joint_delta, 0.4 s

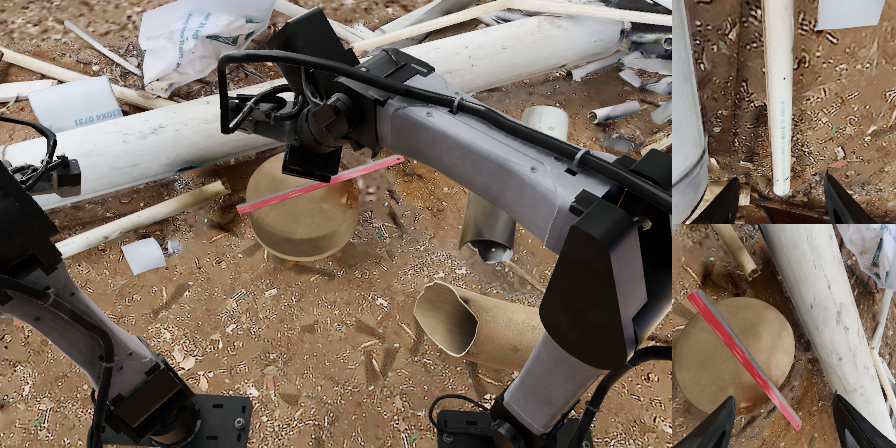R joints 45 97 87 -44 8 -47, 331 75 198, 51 33 -80, 86 -11 50, 68. L joints 48 106 85 -70 2 108, 232 479 94, 2 -2 -100, -86 -52 -1, 59. Camera -125 2 699, 54 3 -84, 6 -100 0

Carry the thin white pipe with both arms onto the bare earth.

R500510502501491503499 L501513452556490501501
